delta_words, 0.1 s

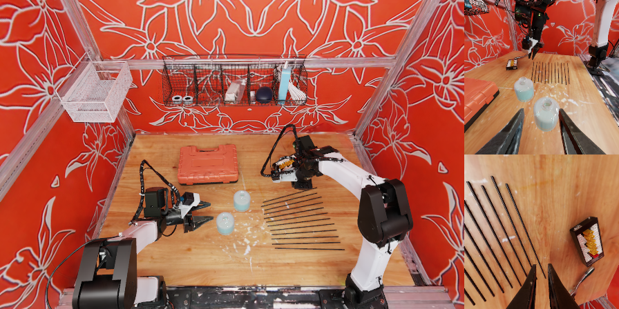R 242 795 525, -12 96 24, 0 -24 97, 17. L -85 749 381, 95 19 24, 25 -1 -97, 49. Camera 877, 0 76 65, 100 0 0

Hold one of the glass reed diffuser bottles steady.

R left 17 down 12 near 14 tipnear 10 ccw 10 tipright 6 close 1 L right 3 near 11 cw 2 tipright 1 open 1
